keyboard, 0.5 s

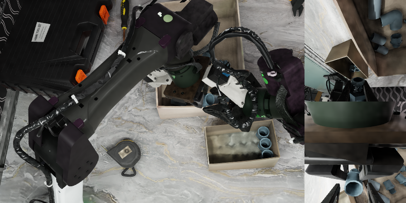R 25 694 266, -78 55 29, 40 8 91, 44. L -3 705 278, 27 94 -20, 42 7 91, 23. Camera 868, -14 92 36, 99 15 0

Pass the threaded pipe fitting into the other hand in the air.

R> r1 x1 L> x11
